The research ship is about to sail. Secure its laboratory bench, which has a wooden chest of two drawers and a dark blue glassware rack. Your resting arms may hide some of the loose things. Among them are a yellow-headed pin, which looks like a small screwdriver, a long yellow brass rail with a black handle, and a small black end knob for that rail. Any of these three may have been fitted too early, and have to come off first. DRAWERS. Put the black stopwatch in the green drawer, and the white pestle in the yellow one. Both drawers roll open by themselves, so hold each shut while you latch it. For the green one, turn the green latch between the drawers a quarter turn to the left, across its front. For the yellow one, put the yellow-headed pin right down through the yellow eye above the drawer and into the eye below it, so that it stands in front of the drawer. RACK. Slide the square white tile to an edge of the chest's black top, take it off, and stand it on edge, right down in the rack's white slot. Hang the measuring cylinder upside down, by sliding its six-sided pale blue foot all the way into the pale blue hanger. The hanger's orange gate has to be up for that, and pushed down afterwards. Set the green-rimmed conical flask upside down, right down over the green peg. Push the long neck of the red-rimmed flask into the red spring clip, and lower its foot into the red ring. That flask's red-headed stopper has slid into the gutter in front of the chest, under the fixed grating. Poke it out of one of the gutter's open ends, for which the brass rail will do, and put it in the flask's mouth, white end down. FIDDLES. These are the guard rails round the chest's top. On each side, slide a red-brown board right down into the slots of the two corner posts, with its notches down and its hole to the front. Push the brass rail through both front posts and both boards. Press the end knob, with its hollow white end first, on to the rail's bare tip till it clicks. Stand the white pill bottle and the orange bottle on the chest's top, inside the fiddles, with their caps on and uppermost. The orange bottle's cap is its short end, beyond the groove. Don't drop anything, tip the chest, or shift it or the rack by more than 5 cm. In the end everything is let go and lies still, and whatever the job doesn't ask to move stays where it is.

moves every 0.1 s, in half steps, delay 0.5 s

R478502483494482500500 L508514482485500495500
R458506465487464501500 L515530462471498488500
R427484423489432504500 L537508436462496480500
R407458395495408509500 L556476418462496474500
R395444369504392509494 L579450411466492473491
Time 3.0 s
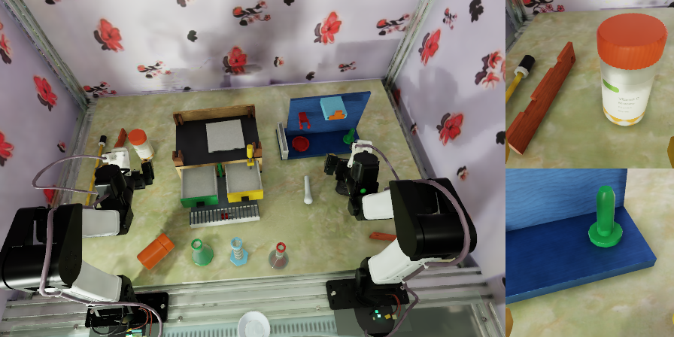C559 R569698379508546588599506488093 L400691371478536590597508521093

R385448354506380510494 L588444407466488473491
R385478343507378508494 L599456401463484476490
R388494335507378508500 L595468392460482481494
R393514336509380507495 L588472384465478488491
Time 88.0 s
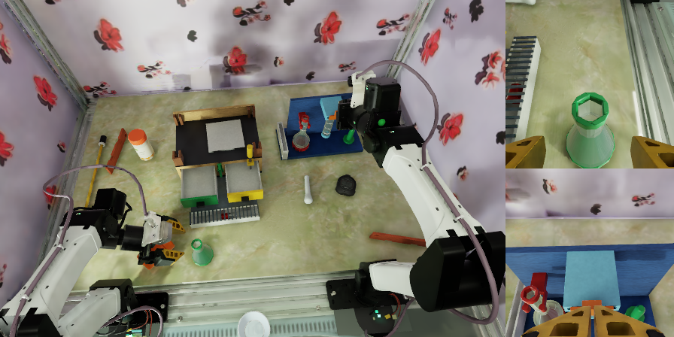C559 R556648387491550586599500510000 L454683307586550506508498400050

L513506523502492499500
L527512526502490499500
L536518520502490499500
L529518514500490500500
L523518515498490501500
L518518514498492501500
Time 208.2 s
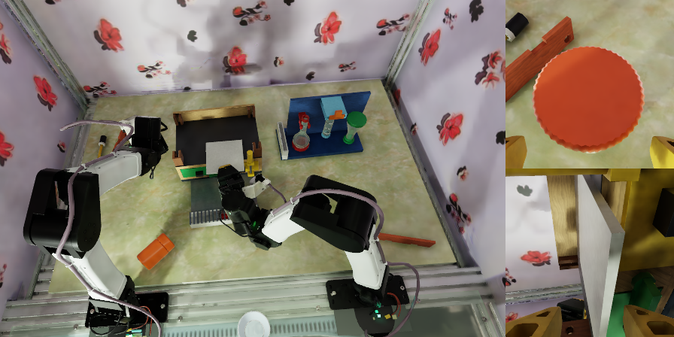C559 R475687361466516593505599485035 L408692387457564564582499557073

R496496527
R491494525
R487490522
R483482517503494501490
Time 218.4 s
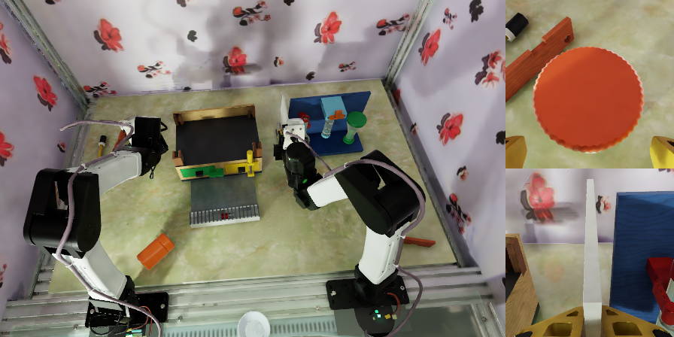C559 R520679393489513599599501511005 L408692387457564564582499557073

R503516492
R503516492
R504514494
R503508497
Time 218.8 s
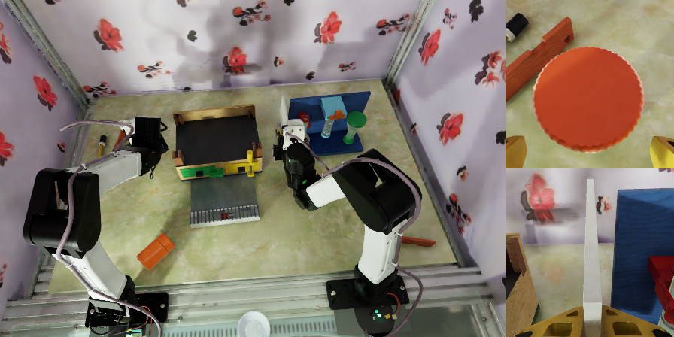C559 R520679393489512599599501511005 L408692387457564564582499557073

hold
R502504499
R502510499
R502514499
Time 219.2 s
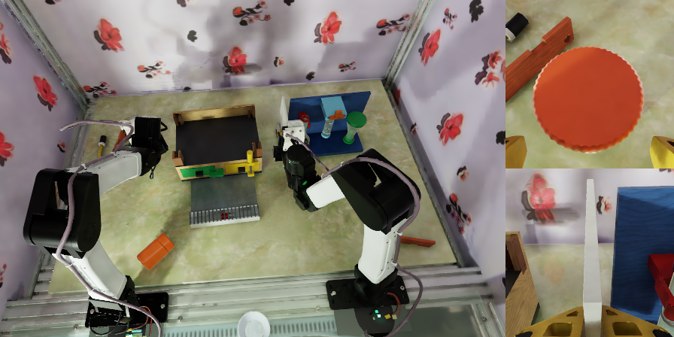C559 R520681393489512599599501511005 L408692387457564564582499557073

R503520501
R503512501
R499508498
R500504496500500500495
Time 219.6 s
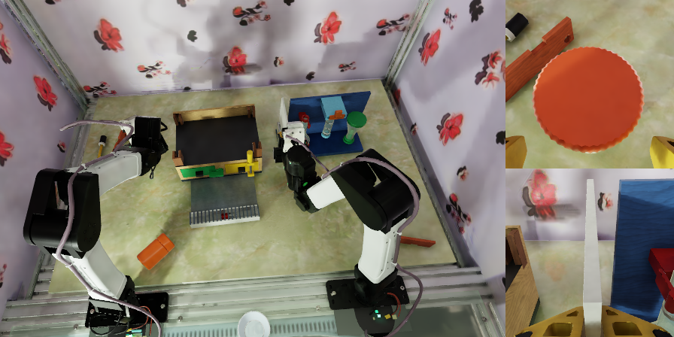C559 R520681392488512599599500512005 L408692387457564564582499557073

R500506494
R499508492498500501495
R498506494
R499506496
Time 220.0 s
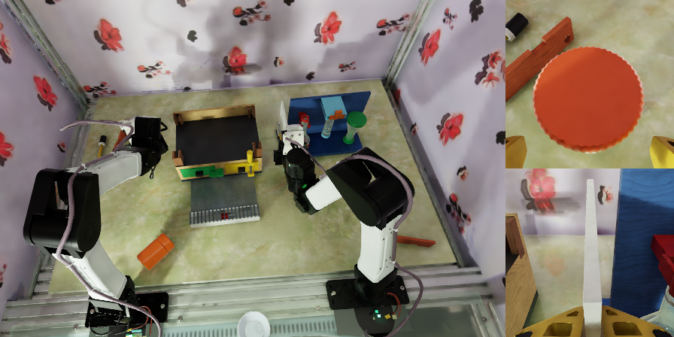C559 R520684392488513598599500512005 L408692387457564564582499557073

R501504497
R501504497
R501504497
R499504498
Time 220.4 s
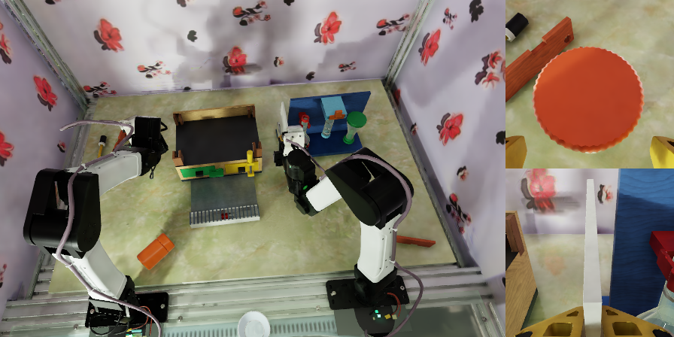C559 R520685392488513598599500512005 L408692387457564564582499557073

R501504497
R502506499
R502512499494502500495
R501516504491502499495
R501514504493502498495
R502518506491502499495
R502520510491502499495
R502520510491502499495
R498524512488500498495
R496526512488500498495
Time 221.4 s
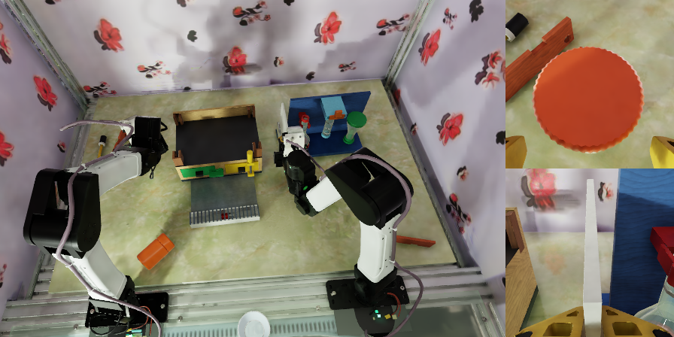C559 R520686391488514598599500512005 L408692387457564564582499557073

R496524512488500498495
R499526513486502497495
R499526513486502497495
R499528513484502498495
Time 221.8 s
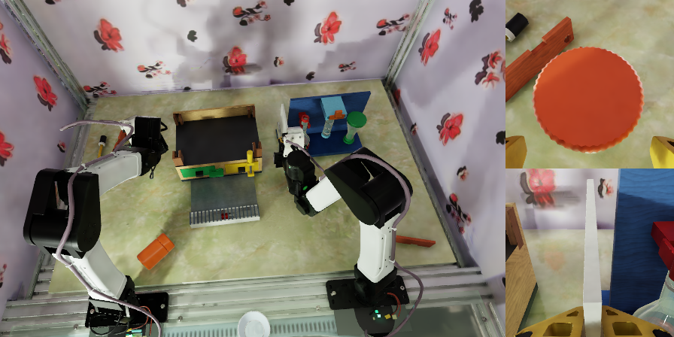C559 R520687391488515598599500512005 L408692387457564564582499557073

R500526515487500499495
R501528513488500498495
R501528513491500499495
R500520511493500498495
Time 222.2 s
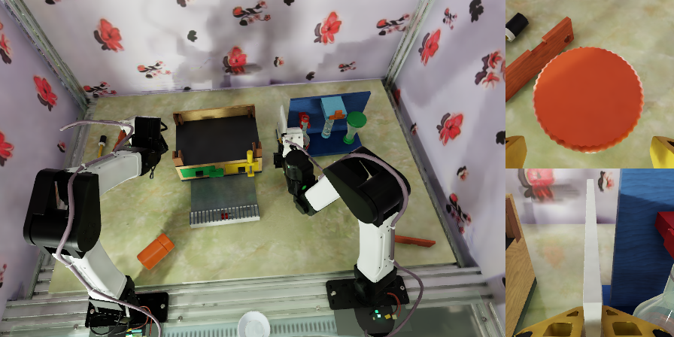C559 R520689392488518598599500512005 L408692387457564564582499557073

R500514511494500500495
R499512509494500500495
R499512509494500500495
R500512511494500500495
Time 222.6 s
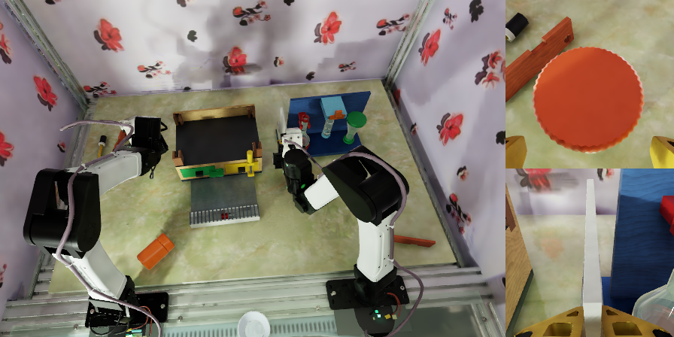C559 R520692392489521597599500512005 L408692387457564564582499557073

R499512509494500500495
R499512509493500498495
R500500500500500500495
hold
hold
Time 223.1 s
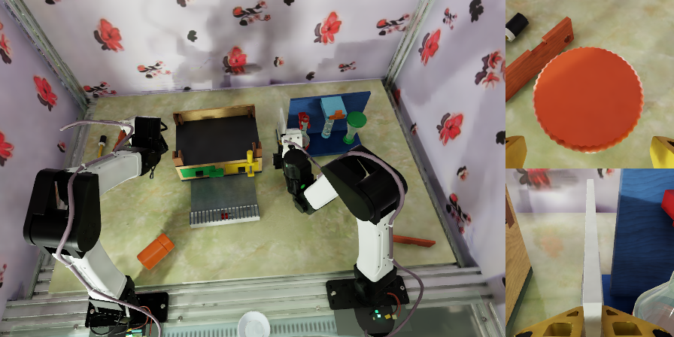C559 R520692393489521597599500512005 L408692387457564564582499557073

hold
R497490499503500501495 L501500502
R495480498506500504495
R497482499506500504514 L500504506502502499500
R497484499505502502514 L500508511
R501484487505502502511 L495518521
R503486475 L490530530
R513494445497504497500 L484542536
R518498415493504492500 L483552534
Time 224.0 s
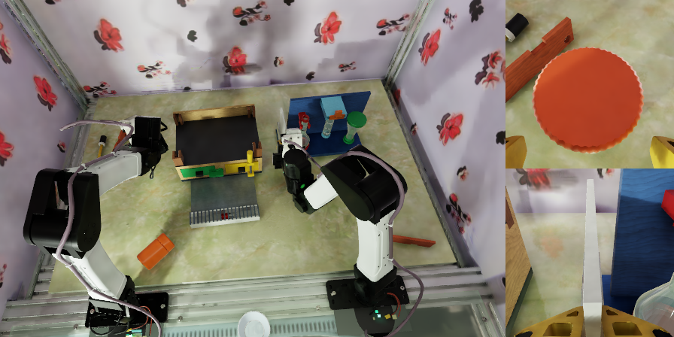C559 R520692393489521597599500512006 L408692387457564564582499557073

R533502397483504474500 L487548527496504501500
R548510397474504456500 L494536522496504501500
R581526406457502429500 L500526517496506501500
R608544408442498402500 L501522513496506501500
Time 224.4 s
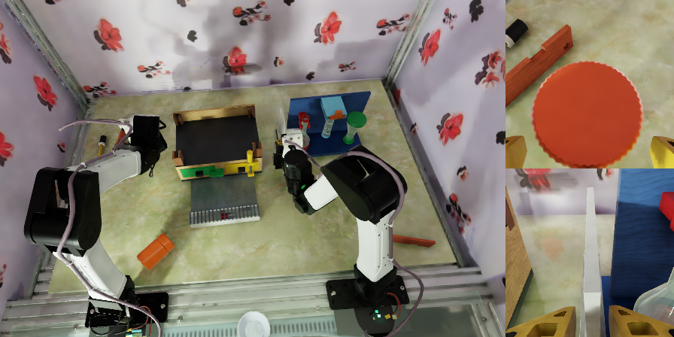C559 R521693391488522597599500512018 L406692390456563565582497558073

R627550407431492390500 L501524508496504501500
R642560401424488384500 L500526506496504501500
R648556395416484385506 L502526506496504501500
R643540388415478392506 L501526504496504501500
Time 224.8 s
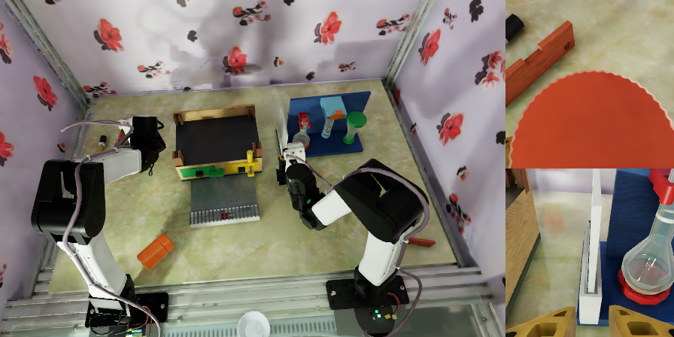C559 R523693378488530595599492514018 L404696392456563564581498558073

R639520379409470400505 L501524502494504500500
R638512369406466408500 L501514502
R632504354399462417500 L500506500
R625500343392458426500
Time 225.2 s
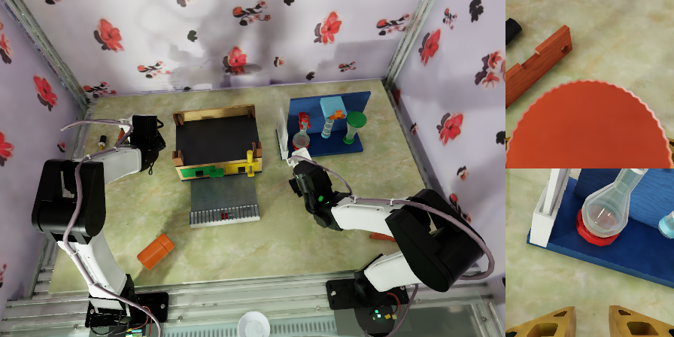C559 R540696365506559581584453528020 L404696393456563564581497558073

R617488334388456439500
R611478328384454446500
R595472336387454458500
R581468346391456468500
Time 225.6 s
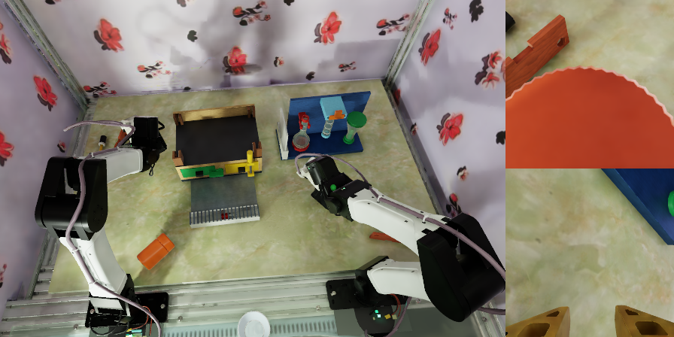C559 R558697353528578556556440557025 L404699393457564563582499557073

R570488376410464477500
R563510402428472485500
R549524423447484491500
R539532429460492492500
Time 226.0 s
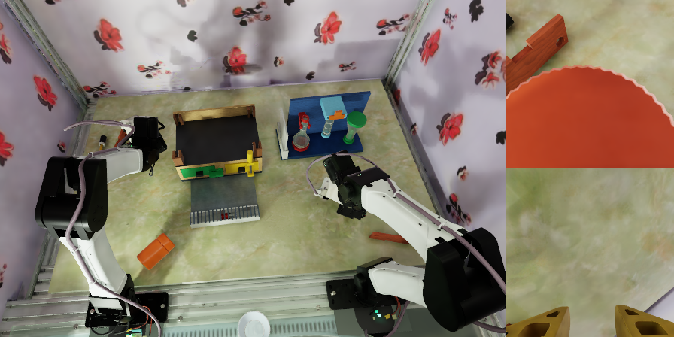C559 R572696338541587526534458584025 L404699393457564563582499557073

R522524442470492495500
R515512456479494495500
R511502463481494495500
R511500463481494495500
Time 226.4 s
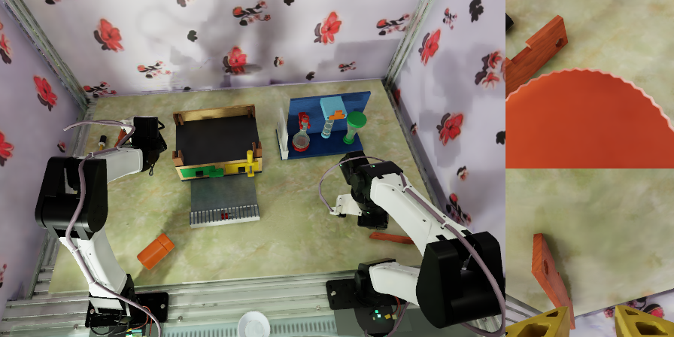C559 R583695326548588501521488597025 L404699393457564564583499557073

R511500461481496495500
R511500461481496495500
R511500463483496494500
R510498466485498495500
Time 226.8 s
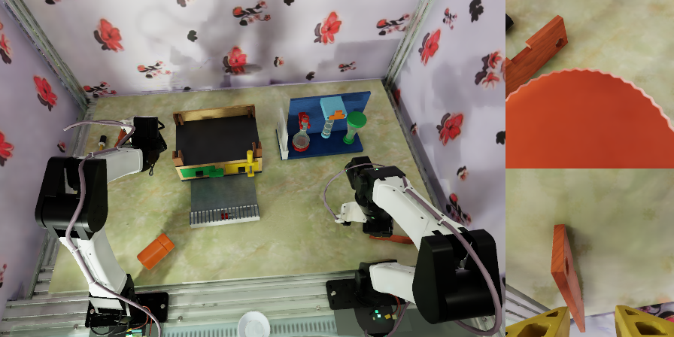C559 R584698323548588497520492598025 L404699393457564564583499557073

R509496473488498496500
R506492483492500497500
R505494491
R503494497
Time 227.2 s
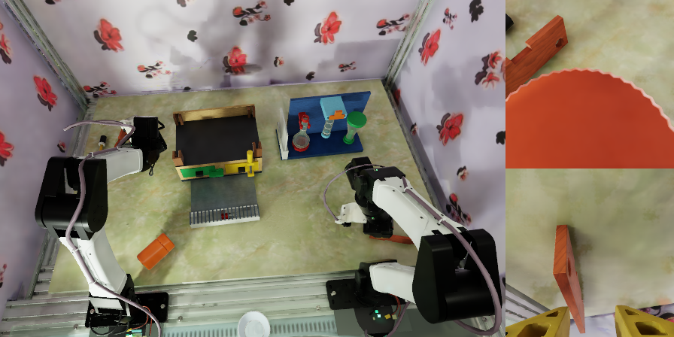C559 R584699322548588496519494598025 L404699393457564564583499557073

R503496501
R501496502
R500498504
R500498504
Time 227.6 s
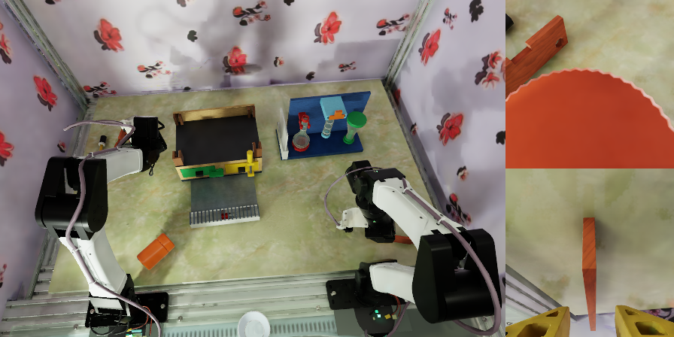C559 R585699318549587491518501598025 L404699393457564564583499556073

R500500504
hold
hold
R500500504
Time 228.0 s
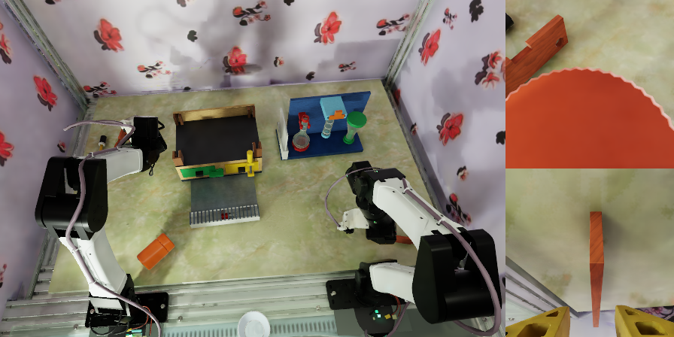C559 R586698318550586490518501598025 L404699393457564563583499557073

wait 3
R499500503
hold
L500500500501500502460
L500500500501500502460
L500500500502500499460
L500500500502500499460
L500500500502500499460
L500500500502500499460
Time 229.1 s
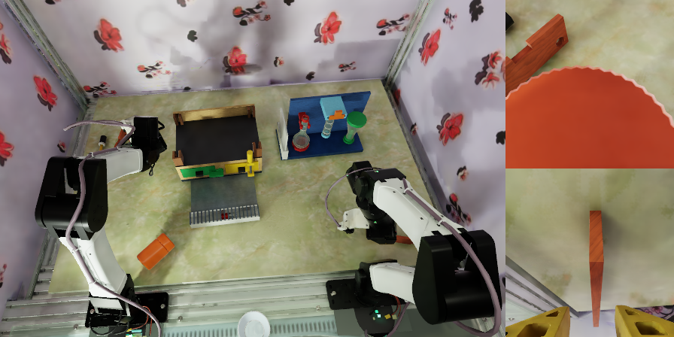C559 R586698318550586490518501598025 L404699393457565563583499557063

hold
hold
hold
hold
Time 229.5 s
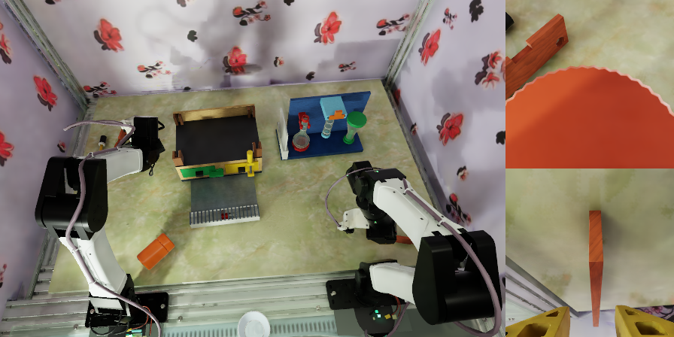C559 R586698318550586490518501598025 L404699393457565563582499557049

L500494496496500501490
L500490489492500501490
L500464485490502502490
L502438482487502501490
L520406479487512501490
L537374485493522498490
L574356490495542498490
L603358490495558498490
L638370495493572498490
L653384496493578498490
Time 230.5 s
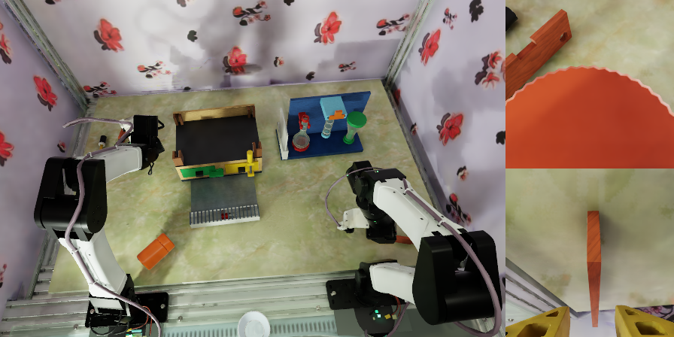C559 R586698318550586491518500598025 L404697392457567560583502556049

L660396504496582500490
L664402507498582501490
L669414513503582501490
L674428522505582502490
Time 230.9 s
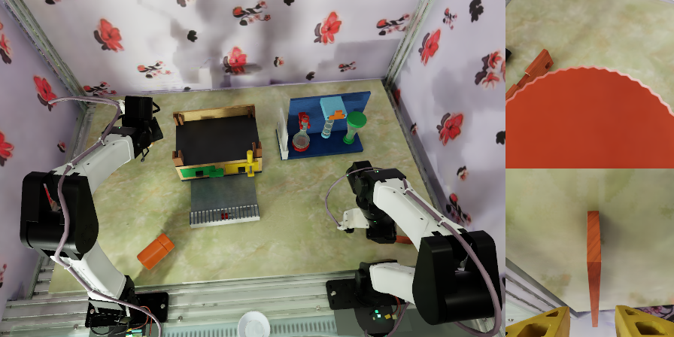C559 R586698318550586491518500598025 L413678393469568567591500542049

L665470532505576502490
L652500537503568503490
L609530530503548503490
L574538525504532500490
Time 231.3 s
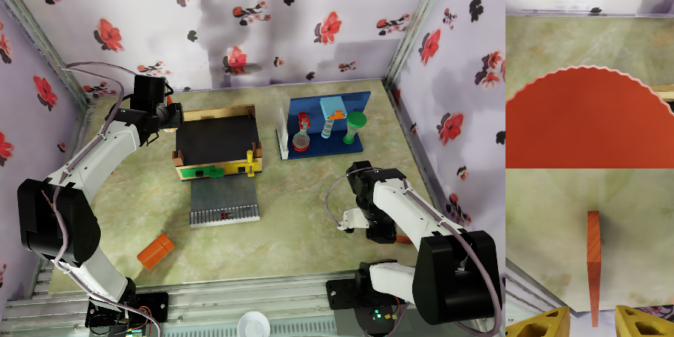C559 R586698318550586491518500598025 L436661396497567575600498506049

L542534509504520500490
L527530502502512499490
L521526498500510500490
L521518498500510500490
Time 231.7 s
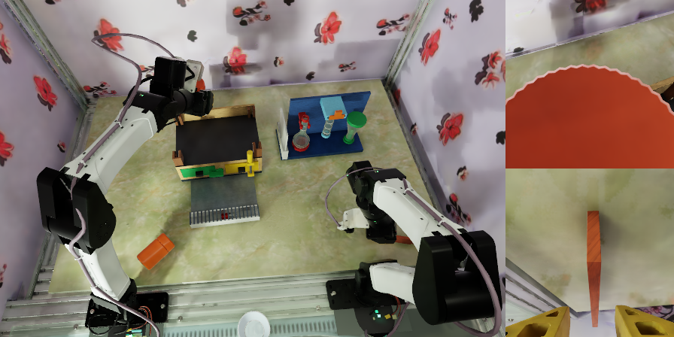C559 R586698318550586491518500598025 L459656403522564574596499472049

L521510498500510500490
L521512498500508500490
L521512498500508500490
L519512499500508500490
